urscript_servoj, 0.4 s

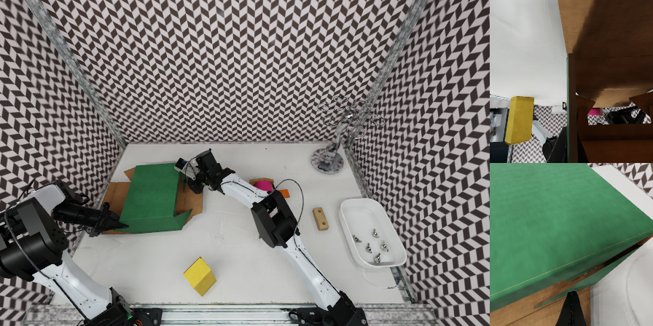R joints 41 153 130 -15 -24 -20, 473 195 54, 28 78 -55, 95 -32 3, 0. L joints 35 112 77 -83 39 -47, 268 370 82, 6 -73 -68, 100 6 3, 4. Camera -42 -53 797, 64 0 -77, 0 -100 -1
servoj([0.7115, 2.6641, 2.2740, -0.2556, -0.4196, -0.3471]) # right
rq_move(255) # right
servoj([0.6173, 1.9473, 1.3372, -1.4450, 0.6817, -0.8133]) # left
rq_move(244) # left

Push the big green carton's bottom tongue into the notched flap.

servoj([0.6637, 2.4690, 1.9698, -0.1630, -0.4771, -0.3711]) # right
rq_move(252) # right
servoj([0.6128, 1.9565, 1.3436, -1.4348, 0.6742, -0.8035]) # left
rq_move(255) # left
